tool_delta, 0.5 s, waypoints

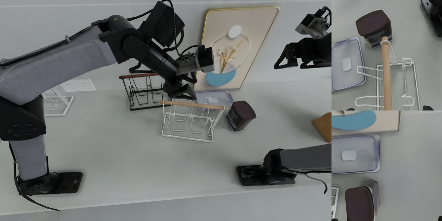R 421 262 383, -3 89 46, 100 2 3, 91. L 87 291 301, 75 66 -1, -16 16 -97, 64. Camera 568, 0 81 59, 100 0 0

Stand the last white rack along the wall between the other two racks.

R499500500501500499501 L486496520500496494501
